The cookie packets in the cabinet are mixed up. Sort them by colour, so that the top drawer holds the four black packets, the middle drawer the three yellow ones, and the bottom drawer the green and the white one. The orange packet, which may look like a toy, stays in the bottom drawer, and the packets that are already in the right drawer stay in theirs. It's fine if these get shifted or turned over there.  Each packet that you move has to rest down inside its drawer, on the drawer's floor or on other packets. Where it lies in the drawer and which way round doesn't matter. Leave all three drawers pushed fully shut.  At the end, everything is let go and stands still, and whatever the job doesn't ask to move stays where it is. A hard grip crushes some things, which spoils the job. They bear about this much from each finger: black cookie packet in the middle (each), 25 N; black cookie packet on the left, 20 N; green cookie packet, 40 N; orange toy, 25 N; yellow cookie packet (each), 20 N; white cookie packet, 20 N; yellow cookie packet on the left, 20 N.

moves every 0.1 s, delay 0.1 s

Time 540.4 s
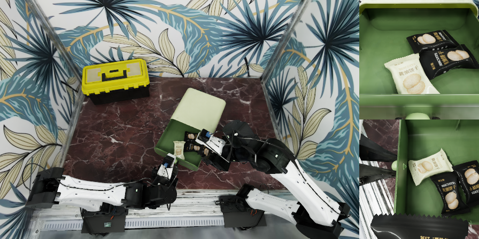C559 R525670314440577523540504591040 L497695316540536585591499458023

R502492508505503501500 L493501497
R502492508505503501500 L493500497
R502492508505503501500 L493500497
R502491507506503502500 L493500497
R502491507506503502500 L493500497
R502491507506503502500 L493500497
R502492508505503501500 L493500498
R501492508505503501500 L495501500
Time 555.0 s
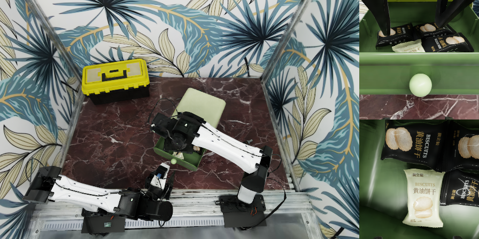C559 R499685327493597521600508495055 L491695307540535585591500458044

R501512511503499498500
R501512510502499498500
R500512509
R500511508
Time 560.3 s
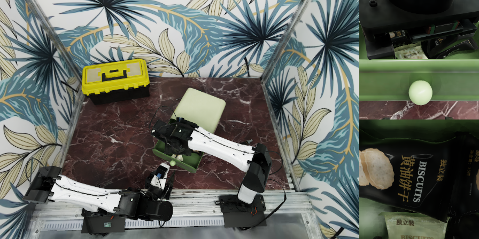C559 R500700331497597524600504495053 L491695307540535585591500458044

R500503500500500499494
R499503500500500499494
R499503500500500500494
R499502500500500500494
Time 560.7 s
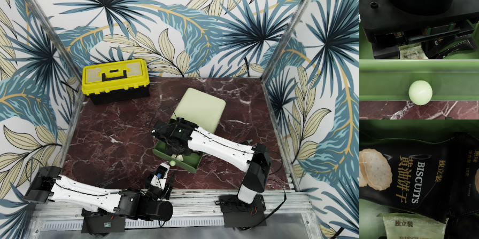C559 R500700331498597524600503495045 L491695307540535585591500458044

R499502500500500500494
R499502500500500500494
R498502500500500500494
R499501500500500500495
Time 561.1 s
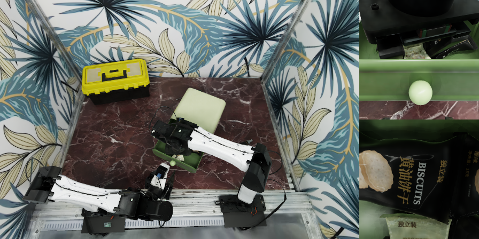C559 R500701331498597524600503495038 L491695307540535585591500458044

hold
hold
hold
hold
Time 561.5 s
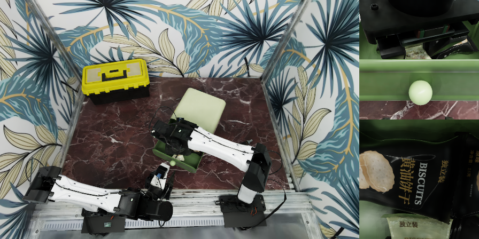C559 R500701331498597524600503495036 L491695307540535585591500458044

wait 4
R503490500
R506478500
R510465499501498500500
R512453500502497502500
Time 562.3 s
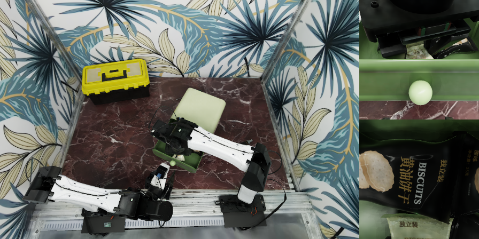C559 R501698331499597523600502495036 L491695307540535585591500458044

R514449498505490503500
R517447495507483504500
R519450492509478506500
R519452491511476507500
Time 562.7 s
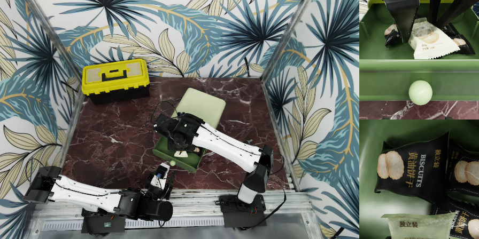C559 R504687330495597526600503508036 L491695307540535585591500458044

R518459490512475508500 L503499507
R517469489512475507500 L507499514
R515477489512474506500 L511499520
R511478491513474508500 L512501522
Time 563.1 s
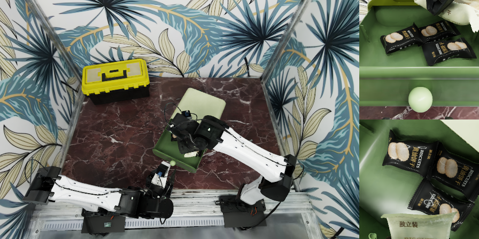C559 R511679327484594531595505531036 L492694311539534586591500459044

R509479491513473510500 L514503521
R507478490512473511500 L515506520499503502500
R506478489512473512500 L518507525499504502500
R505478489512473512500 L521506531499504502500
